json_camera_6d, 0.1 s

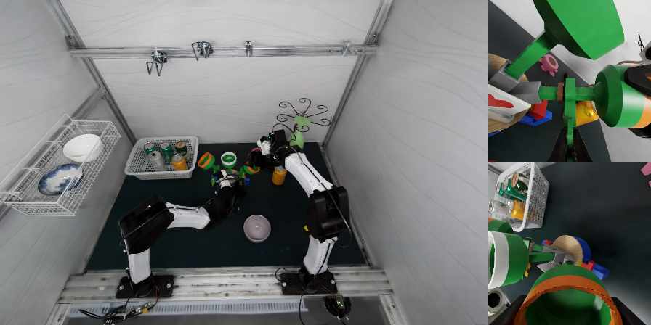R 35 12 882, -64 19 75, 77 26 59, 75. L -11 82 887, 37 -57 73, 63 -42 -65, 3. Camera 882, 0 -65 -76
{"right": {"position": [0.035, 0.012, 0.882], "rotation": [0.077, -0.948, 0.310, 0.767, 0.255, 0.589], "gripper": 0.075}, "left": {"position": [-0.011, 0.082, 0.887], "rotation": [-0.676, -0.708, -0.203, 0.634, -0.419, -0.649], "gripper": 0.003}}

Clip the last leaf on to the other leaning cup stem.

{"right": {"position": [0.035, 0.012, 0.882], "rotation": [0.077, -0.947, 0.311, 0.766, 0.256, 0.589], "gripper": 0.034}, "left": {"position": [-0.010, 0.082, 0.887], "rotation": [-0.672, -0.714, -0.198, 0.632, -0.414, -0.655], "gripper": 0.022}}
